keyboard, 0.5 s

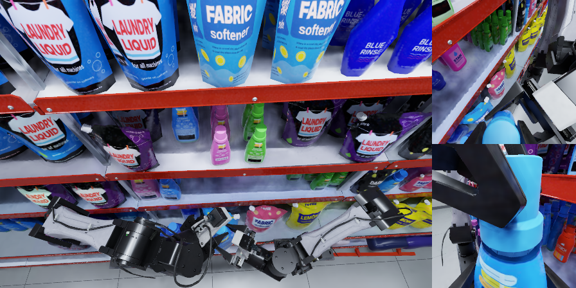R -8 713 146, -88 -2 48, 48 -2 88, 60. L -6 635 145, 70 57 42, 53 -1 -85, 33. Camera 969, -2 84 54, 100 3 0

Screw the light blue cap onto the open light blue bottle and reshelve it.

R> f1 x41 L> x4
